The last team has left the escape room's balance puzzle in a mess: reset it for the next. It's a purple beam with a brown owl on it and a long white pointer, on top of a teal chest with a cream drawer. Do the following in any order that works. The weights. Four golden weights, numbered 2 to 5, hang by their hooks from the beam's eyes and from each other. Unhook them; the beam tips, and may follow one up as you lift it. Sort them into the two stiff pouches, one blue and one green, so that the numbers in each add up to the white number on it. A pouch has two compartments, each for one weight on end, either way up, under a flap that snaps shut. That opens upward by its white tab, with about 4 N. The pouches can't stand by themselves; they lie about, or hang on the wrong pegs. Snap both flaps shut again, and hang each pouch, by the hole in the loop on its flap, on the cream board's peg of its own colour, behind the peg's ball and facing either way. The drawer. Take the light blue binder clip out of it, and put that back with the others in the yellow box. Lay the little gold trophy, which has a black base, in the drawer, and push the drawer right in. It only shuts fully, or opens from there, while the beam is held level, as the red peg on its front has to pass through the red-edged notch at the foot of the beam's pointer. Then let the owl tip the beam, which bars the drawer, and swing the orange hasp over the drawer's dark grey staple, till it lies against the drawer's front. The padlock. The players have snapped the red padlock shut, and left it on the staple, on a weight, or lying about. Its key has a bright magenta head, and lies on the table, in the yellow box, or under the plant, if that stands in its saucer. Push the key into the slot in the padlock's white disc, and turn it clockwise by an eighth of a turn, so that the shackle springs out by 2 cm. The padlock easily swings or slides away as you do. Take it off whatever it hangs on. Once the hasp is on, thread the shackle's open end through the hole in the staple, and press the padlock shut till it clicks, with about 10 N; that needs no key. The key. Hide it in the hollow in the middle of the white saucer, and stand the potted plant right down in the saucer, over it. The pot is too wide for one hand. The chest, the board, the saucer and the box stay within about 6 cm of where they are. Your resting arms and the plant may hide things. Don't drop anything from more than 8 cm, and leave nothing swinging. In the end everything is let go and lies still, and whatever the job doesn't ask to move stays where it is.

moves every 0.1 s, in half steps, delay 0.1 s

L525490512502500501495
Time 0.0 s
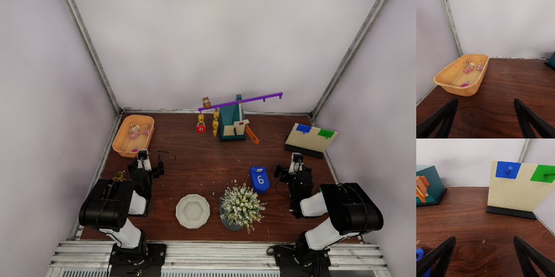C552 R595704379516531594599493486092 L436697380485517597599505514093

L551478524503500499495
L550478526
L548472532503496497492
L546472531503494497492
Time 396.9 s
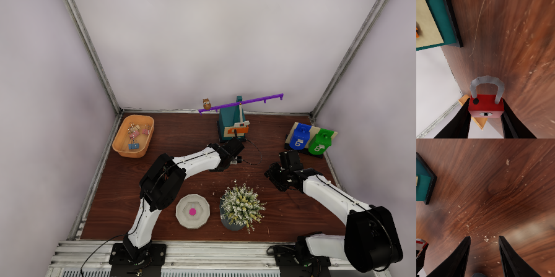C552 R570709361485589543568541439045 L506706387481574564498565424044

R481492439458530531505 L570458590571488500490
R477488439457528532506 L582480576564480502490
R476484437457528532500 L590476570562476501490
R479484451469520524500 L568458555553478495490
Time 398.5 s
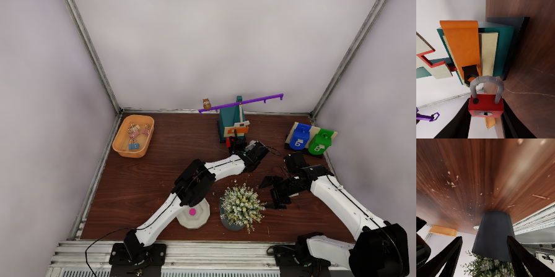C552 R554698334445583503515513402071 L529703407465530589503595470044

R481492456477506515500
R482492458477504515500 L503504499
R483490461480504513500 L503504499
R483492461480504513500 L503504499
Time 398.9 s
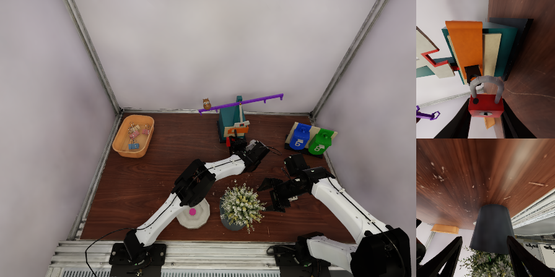C552 R552697330440580500510508401071 L529702407465529589504596471044

R483492461480504513500 L500506500
R484492464480502512500 L501506498
R488494470484500509500
R491498473487500506500
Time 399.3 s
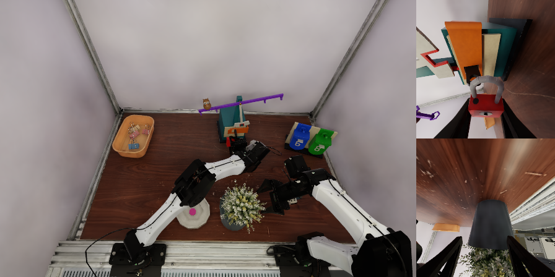C552 R550696328436577499507504400071 L529702407465529589504596471044

R493498475488498504500
R494500476490498504500
R496498479490498504500
R497500481490498503500
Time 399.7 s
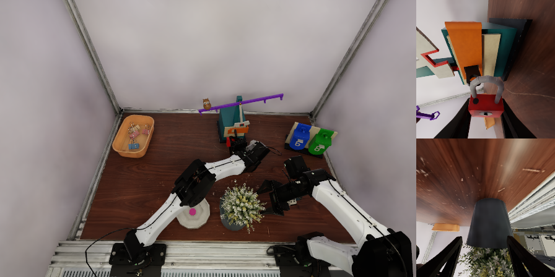C552 R550696327435576497507502400071 L529702407465529589504596471044

R497500486493498501500
R499500491
hold
hold
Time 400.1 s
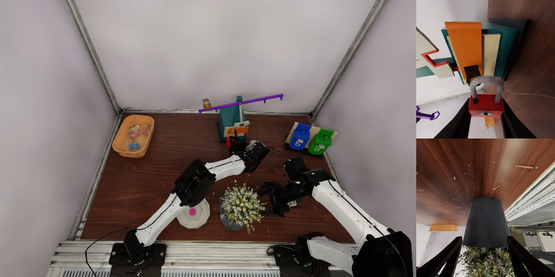C552 R549695325435575494507498400071 L529702407465529589504596471044

hold
hold
hold
hold
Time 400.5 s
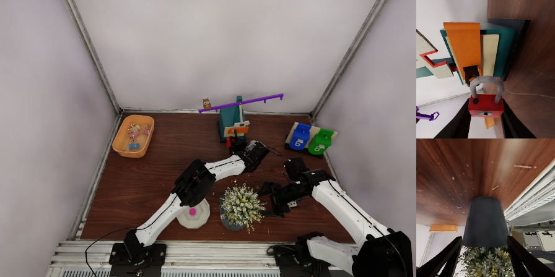C552 R549695325434575494507498400071 L529703407465529589504595470044

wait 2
L503496510
L507496516
L506494524
L503492529
L500486528
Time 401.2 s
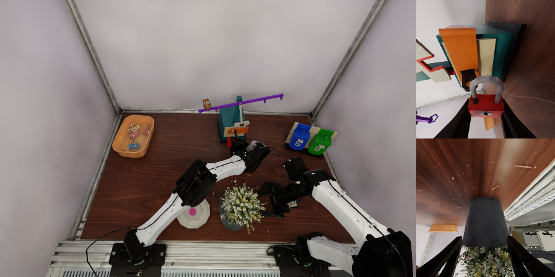C552 R549695325434575493507498400071 L530704408466530589503595470044

L498486527
L492486531
L492486538
L491486539504498495490
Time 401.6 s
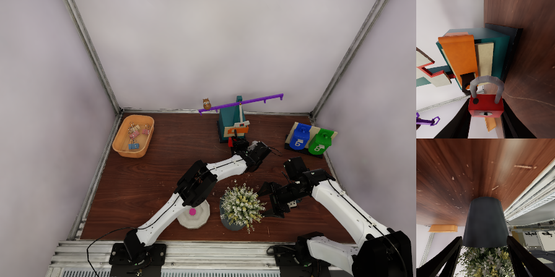C552 R549695325435575493507498400071 L532704408466530589500595468044

L490484537505498493490
L487484538506496491490
L487484538504496489490
L487484538504496489490
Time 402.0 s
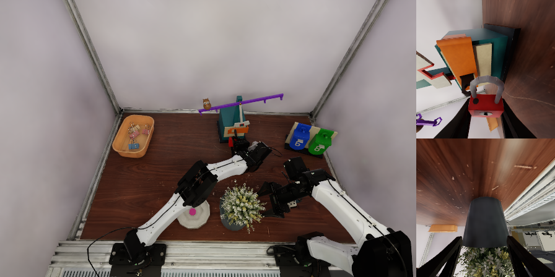C552 R549696325435575493508498400071 L532705408466530589498595468044

L487484538504496489490
L487484538505496487490
L490484537507496488490
L487484538507496488490
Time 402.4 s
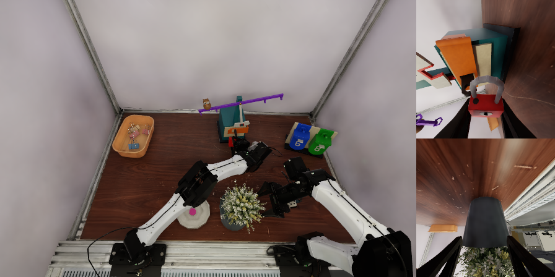C552 R549696325435575493508498400071 L532704408466530589497595467044

L487484532507496488490
L485486526507496488490
L484486524507496488490
L484486517505496487490
L480484512504496489490
L480478507504496491490
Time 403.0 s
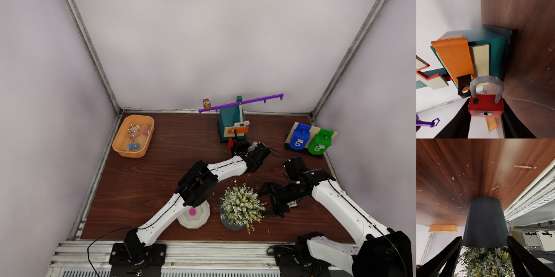C552 R549696325435575493508498400071 L532706408466530589499595468044

L486470507506496491490
L494454509509496488490
L496446511510496487490
L496446511510496487490
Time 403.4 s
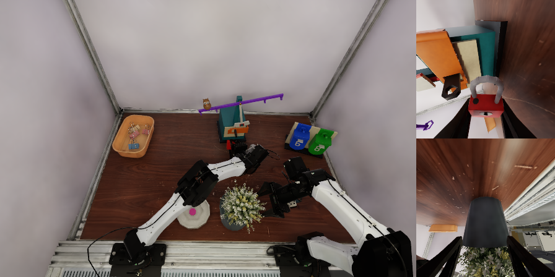C552 R549695325435575493508498400071 L530710408465531589497594466044

L496446511510496487490
L496446511509496488490
L496448511509498488490
L496454509508498490490
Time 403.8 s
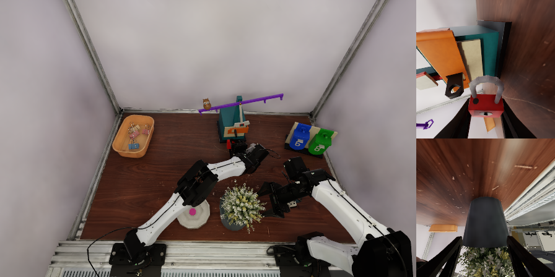C552 R549695325435575493508498400071 L530708408465531589500594467044

L497470507505498493490
L497494503
L498514499
L501516498
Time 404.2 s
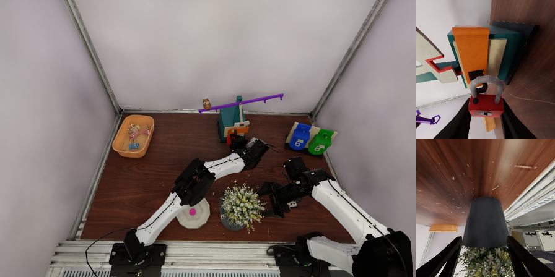C552 R549695325435575493508498400071 L530701410466529590505596471044

L501516498
L501516498
L500514500
L500514500
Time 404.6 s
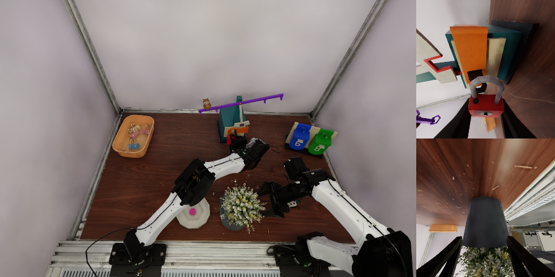C552 R549695325435575493508498400071 L529701409466529589504595470044

L502512501
L502512501
L502512501
L501512498
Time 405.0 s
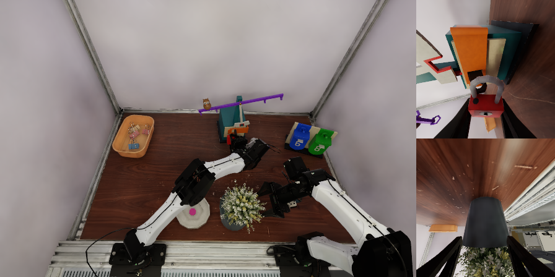C552 R549696325435575493508498400071 L530702409466529589504595470044

L498510499
L500504500
hold
hold
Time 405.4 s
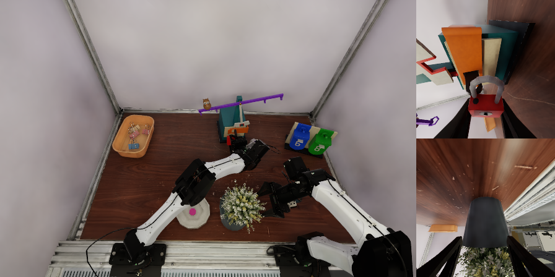C552 R549696325435575493508498400071 L530703409466529589503595470044

L500500504
L500500511
L500500515
L499500519
L498498521
L499498523
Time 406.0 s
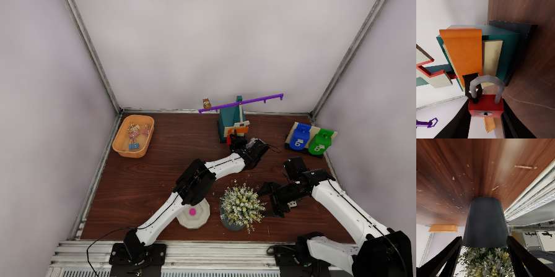C552 R549696325435575493508498400071 L530703411465529589504595470044

L502498518
L501498509
L500498504
hold
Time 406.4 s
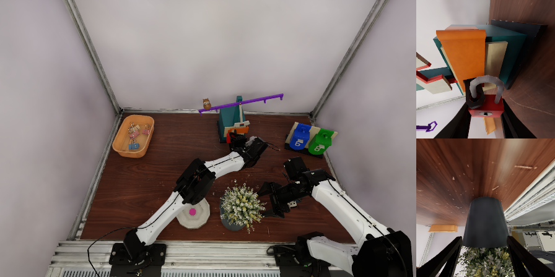C552 R549696325435575493508498400071 L529703413465529589504596471044

hold
hold
hold
hold
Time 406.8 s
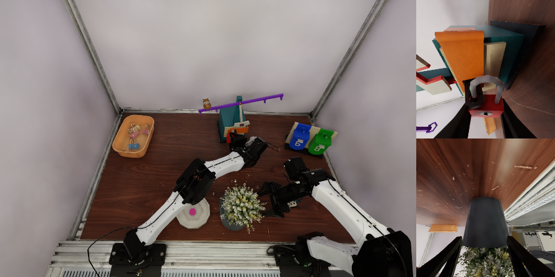C552 R549696325435575493508498400071 L530703413465529589503595470044

hold
hold
hold
hold
